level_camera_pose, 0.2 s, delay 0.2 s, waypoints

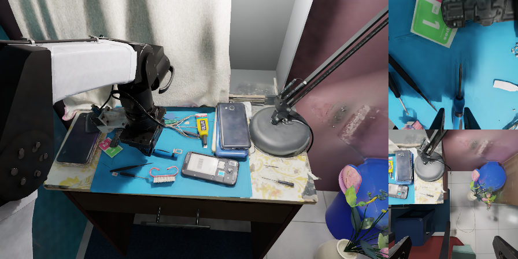R 288 223 199, 4 88 47, 100 0 -8, 95. L -113 519 351, -1 100 -3, 28 3 96, 24. Camera 546, -2 79 61, 100 2 0
R572556300504588547600500492095 L472630338499600497528503596024

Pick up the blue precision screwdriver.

L472632339500600499528501596023
